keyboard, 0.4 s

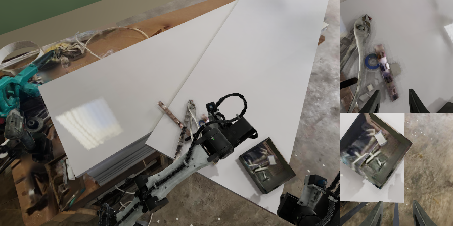R 370 644 59, 24 85 47, 88 1 -47, 42. L 180 659 321, 13 71 69, 93 -32 15, 39. Camera 970, 0 86 50, 100 0 0

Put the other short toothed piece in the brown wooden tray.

L> d5 f17 s19 i1 e7 j11 z12
